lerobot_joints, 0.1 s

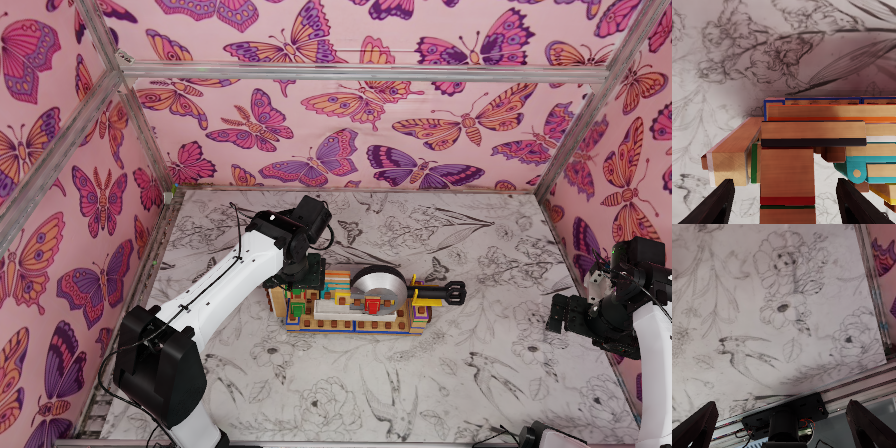R joints -23 66 71 -84 0 1, 184 -380 207, 18 -8 -98, -37 -93 0, 93. L joints -31 95 86 -67 -8 -28, 316 146 168, 27 0 -96, -3 -100 -1, 74. Camera -116 71 879, 64 -1 -77, 0 -100 1
{"right_j1.pos": -23.1, "right_j2.pos": 66.2, "right_j3.pos": 71.0, "right_j4.pos": -83.6, "right_j5.pos": 0.3, "right_j6.pos": 0.6, "right_grip.pos": 98, "left_j1.pos": -30.8, "left_j2.pos": 95.3, "left_j3.pos": 86.3, "left_j4.pos": -67.3, "left_j5.pos": -8.1, "left_j6.pos": -27.7, "left_grip.pos": 78}

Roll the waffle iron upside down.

{"right_j1.pos": -23.1, "right_j2.pos": 66.2, "right_j3.pos": 71.0, "right_j4.pos": -83.6, "right_j5.pos": 0.2, "right_j6.pos": 0.6, "right_grip.pos": 100, "left_j1.pos": -30.8, "left_j2.pos": 95.6, "left_j3.pos": 86.2, "left_j4.pos": -67.3, "left_j5.pos": -8.2, "left_j6.pos": -27.7, "left_grip.pos": 80}
